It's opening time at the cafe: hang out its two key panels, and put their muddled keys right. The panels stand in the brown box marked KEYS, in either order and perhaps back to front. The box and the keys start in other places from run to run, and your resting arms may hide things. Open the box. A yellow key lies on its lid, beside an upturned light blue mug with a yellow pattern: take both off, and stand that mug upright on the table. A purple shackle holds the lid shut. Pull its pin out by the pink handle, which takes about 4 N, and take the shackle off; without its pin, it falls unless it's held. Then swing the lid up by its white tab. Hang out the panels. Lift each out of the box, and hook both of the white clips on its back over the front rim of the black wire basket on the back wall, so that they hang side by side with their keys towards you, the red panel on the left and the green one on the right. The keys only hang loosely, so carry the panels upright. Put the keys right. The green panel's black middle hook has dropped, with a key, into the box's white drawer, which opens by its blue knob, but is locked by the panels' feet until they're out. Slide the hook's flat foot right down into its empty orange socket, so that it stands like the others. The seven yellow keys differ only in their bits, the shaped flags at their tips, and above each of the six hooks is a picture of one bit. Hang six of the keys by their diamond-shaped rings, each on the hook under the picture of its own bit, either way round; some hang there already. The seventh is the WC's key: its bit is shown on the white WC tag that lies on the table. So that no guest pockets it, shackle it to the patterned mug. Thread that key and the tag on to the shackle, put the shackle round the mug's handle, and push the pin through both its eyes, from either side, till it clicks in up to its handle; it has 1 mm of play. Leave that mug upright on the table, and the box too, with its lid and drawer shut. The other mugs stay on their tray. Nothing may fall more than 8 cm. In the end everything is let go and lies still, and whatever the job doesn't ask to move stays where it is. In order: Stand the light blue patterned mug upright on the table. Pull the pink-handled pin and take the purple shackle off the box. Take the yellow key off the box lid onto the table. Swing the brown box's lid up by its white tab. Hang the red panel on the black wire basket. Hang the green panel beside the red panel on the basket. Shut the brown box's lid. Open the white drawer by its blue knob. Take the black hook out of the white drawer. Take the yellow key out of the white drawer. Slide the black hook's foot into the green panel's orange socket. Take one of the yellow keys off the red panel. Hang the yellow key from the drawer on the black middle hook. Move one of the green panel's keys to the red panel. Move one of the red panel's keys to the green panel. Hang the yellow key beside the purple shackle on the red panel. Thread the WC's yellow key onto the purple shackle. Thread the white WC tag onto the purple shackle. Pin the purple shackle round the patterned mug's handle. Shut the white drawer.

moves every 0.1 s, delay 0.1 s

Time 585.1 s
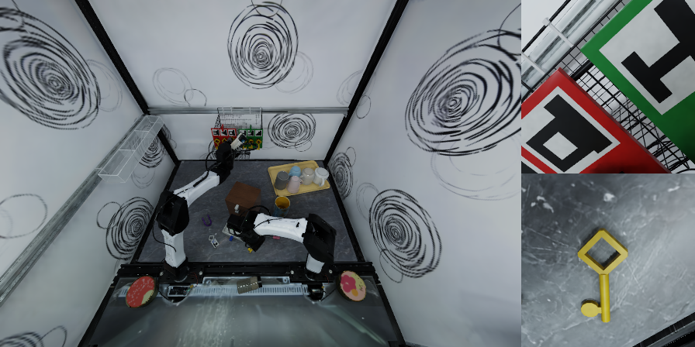C550 R490702308500600500577500436046 L460633425499500600572570500026

L500508503
L500507502
L500503501
hold
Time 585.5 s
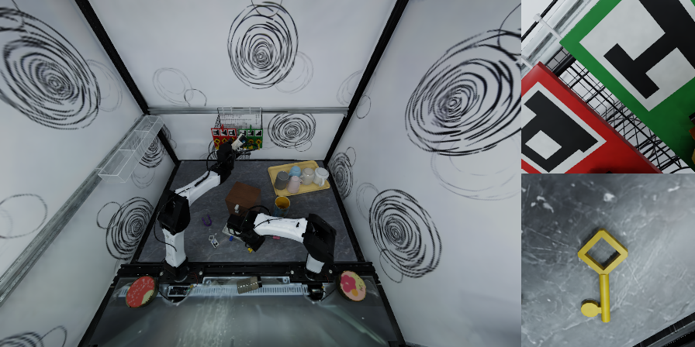C550 R490702308500600500577500436046 L460635426499501600571570500026

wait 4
L499504500
L498508500499500501490
L499508500499500501522
L499508500499500501522
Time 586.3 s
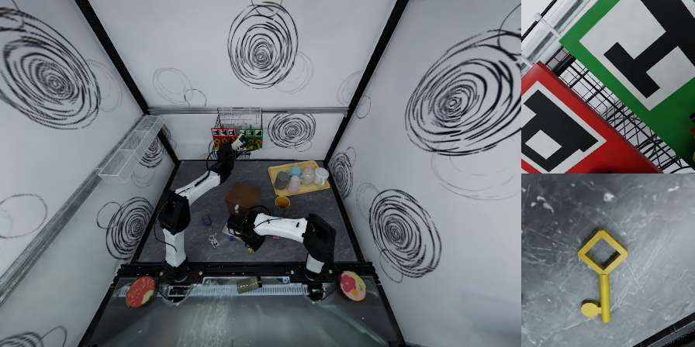C550 R490702308500600500577500436046 L460635426499501600571570500029

L499507500499500501515
L499508500
L499508500
L499508500
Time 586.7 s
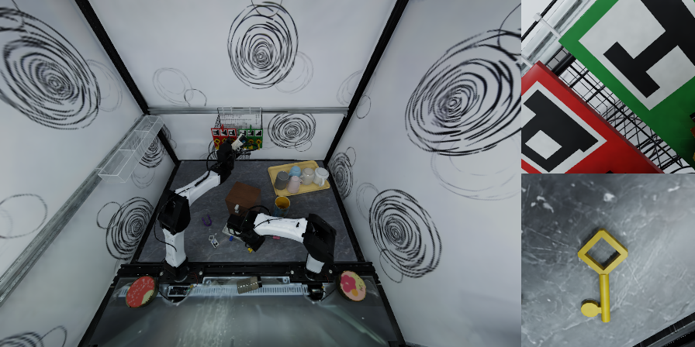C550 R490702308500600500577500436046 L460635426499501600571571500046

L501506489498502501500
L504504479497503501500
L504497467
L503479457502501498500
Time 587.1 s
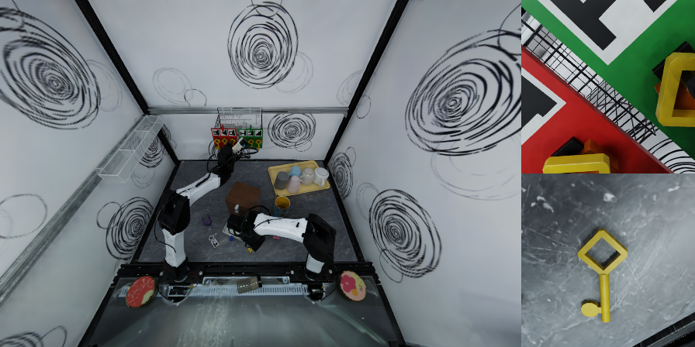C550 R490702308500600500577500436046 L459642425499506600569572497046

L498475452502499494516
L494479451500497491516
L483493458496495487509
L474506464492493485500
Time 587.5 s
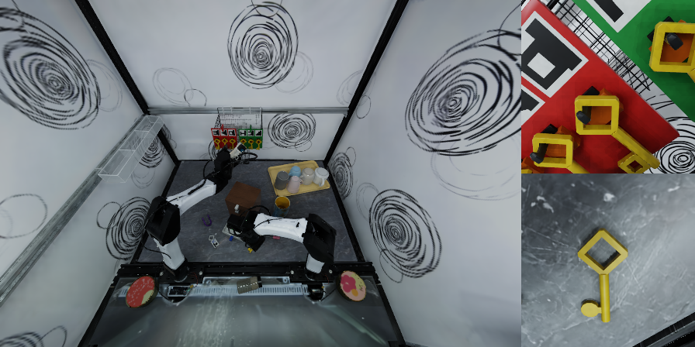C550 R490702308500600500577500436046 L457639411497507600572570497062

L475514471490493486500
L476520471488493485500
L475523469487493484500
L475522470488493485500
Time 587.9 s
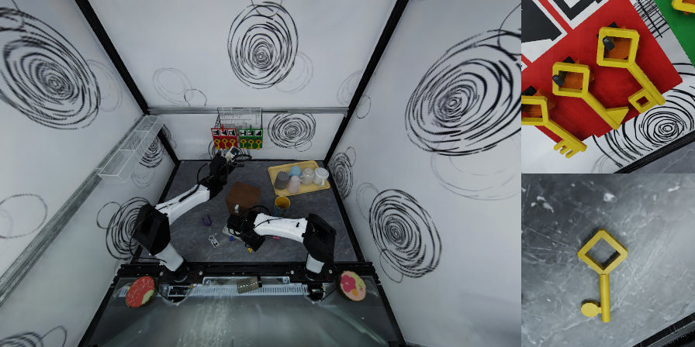C550 R490702308500600500577500436046 L450645403493518598580559495062

L473522468488491485500
L473523467487491485500
L474524468487491486500
L474526467487490486500
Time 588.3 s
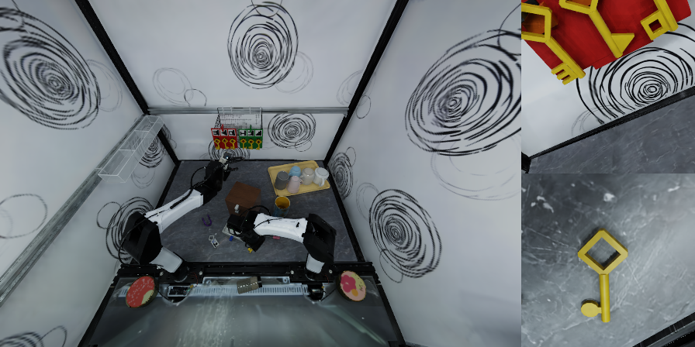C550 R490702308500600500577500436046 L444650396489528595587549495062

L474528465487490486500
L477528466487490487500
L476529464487489487500
L477529463487489486500
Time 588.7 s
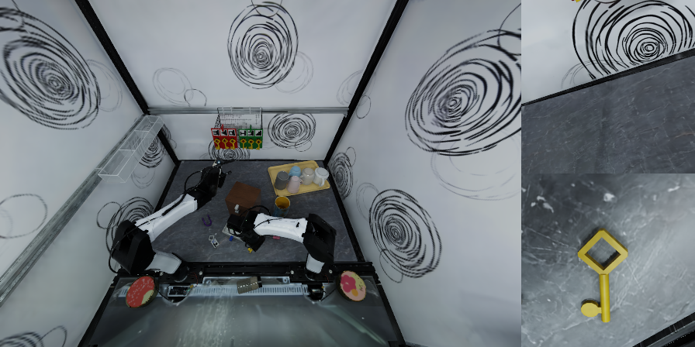C550 R490702308500600500577500436046 L437658387485541590593536499062

L478529464487489488500
L480530463487489487500
L482533461486488487500
L484532462487489488500
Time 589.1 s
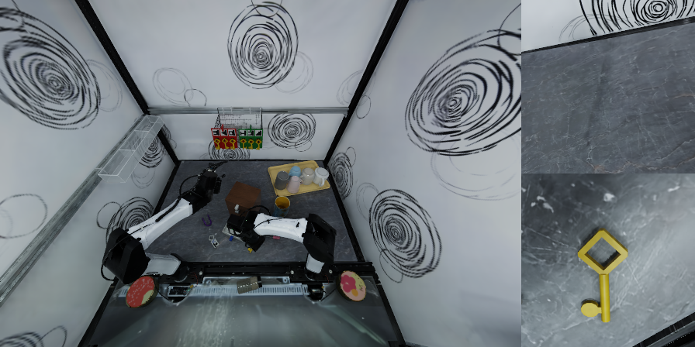C550 R490702308500600500577500436046 L431666378481552583597525506062

L487533461486488488500
L489535459486488488500
L492532461487489489500
L493535459486488489500
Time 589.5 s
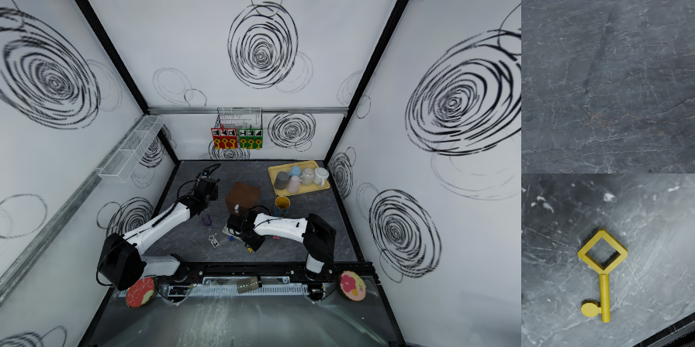C550 R490702308500600500577500436046 L427674370479561576598516514062

L494535458486487489500
L495533460487488490500
L495534457486487490500
L495534456486486490500
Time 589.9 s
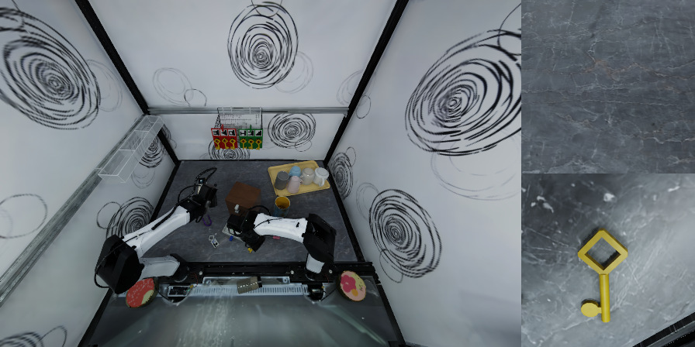C550 R490702308500600500577500436046 L426683362477571567597508525062

L496531458487488491500
L496530458486487492500
L496527460487488493500
L496525462488489494500
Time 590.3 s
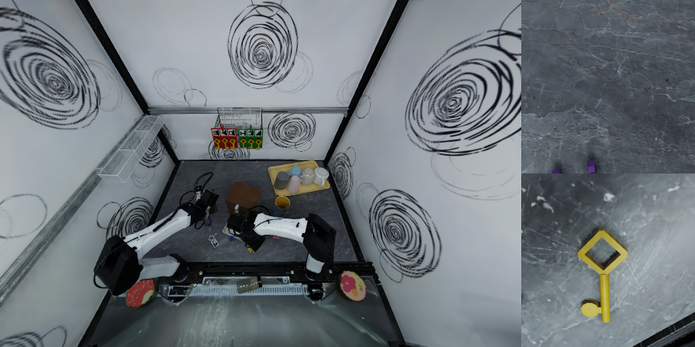C550 R490702308500600500577500436046 L426691352477579556593500537062

L495524464488490496500
L495517471490493498500
L495513474491494498500
L495513475491495499500
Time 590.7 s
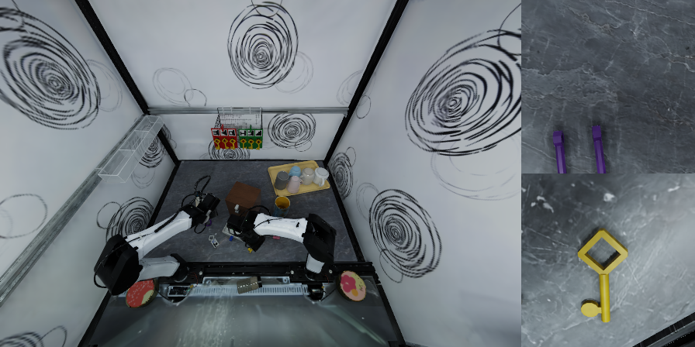C550 R490702308500600500577500436046 L426696347478583550589497545062

L494514474491495500500
L494513474491496500500
L494512474491496501500
L494512475491496501500
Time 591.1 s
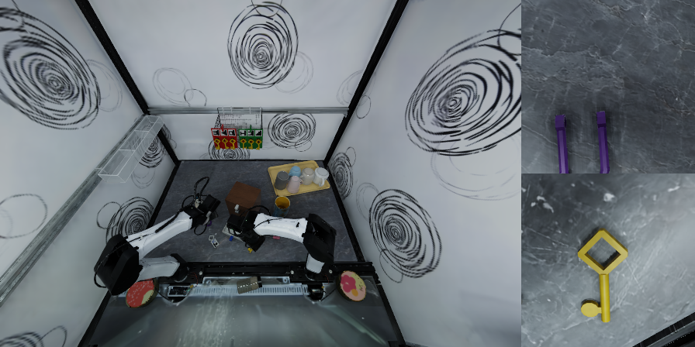C550 R490702308500600500577500436046 L425698345478586547587495549062

L495512475491497501500
L494511477491498502500
L494509478492499502500
L493507480493499503500
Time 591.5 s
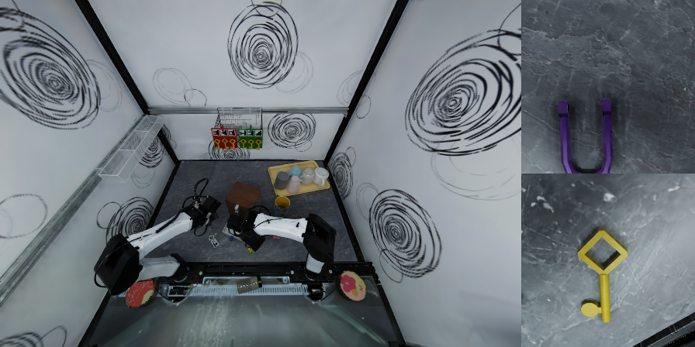C550 R490702308500600500577500436046 L426700343479587545586494551062

L493506481493500503500
L493505482493500504500
L493505482493500504500
L493505484494500504500
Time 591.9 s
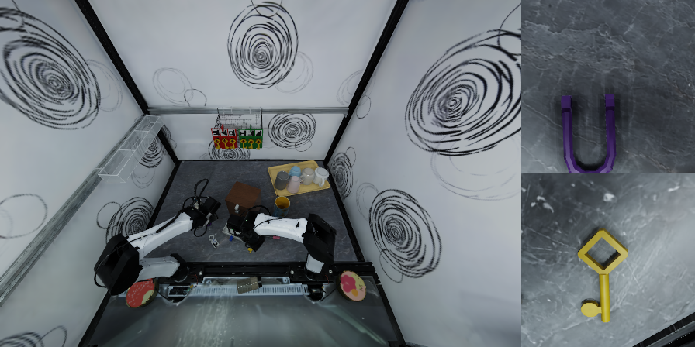C550 R490702308500600500577500436046 L426701342478588543586496552062

L494503488495500503500
L495502492497500502500
L498501496
hold
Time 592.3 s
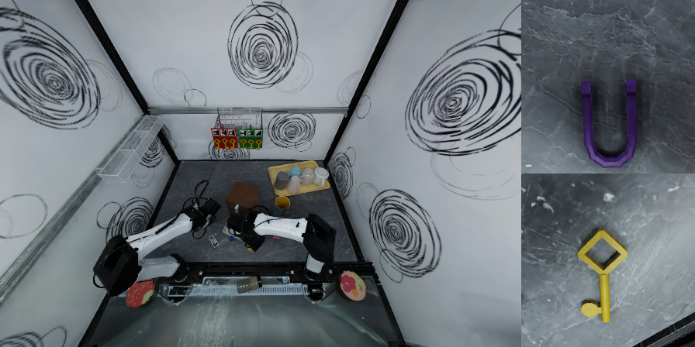C550 R490702308500600500577500436046 L424701338476589540586500552062

hold
hold
hold
R501510502 L499510504500499500500
R502521503501499500500 L497521507500497500500
